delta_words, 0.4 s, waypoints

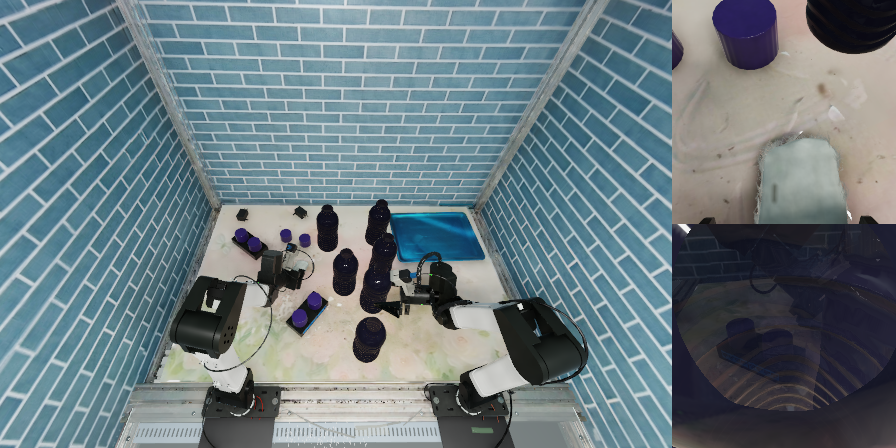R 140 751 372, -98 17 13, 13 1 99, 74. L -133 852 508, 29 65 70, 93 -1 -38, 68. Camera 882, 1 76 65, 100 -2 0

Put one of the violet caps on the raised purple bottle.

R left 1 tipaway 0 close 39 L left 24 up 57 away 38 tipaway 2 open 1
